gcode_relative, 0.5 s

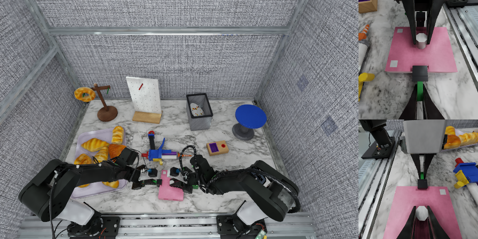R 166 -17 51, 7 85 -53, 100 -8 0, 20. L 176 75 28, -5 -72 -69, -100 8 -1, 8. Camera -128 -44 878, 63 -1 -78, -1 -100 0

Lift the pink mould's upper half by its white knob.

T1 G91 G1 X0.0 Y0.0 Z0.0 A0.1 B-0.1 C-0.1 S0.0
T2 G91 G1 X0.8 Y13.5 Z-0.3 A0.0 B0.0 C0.0 S0.0
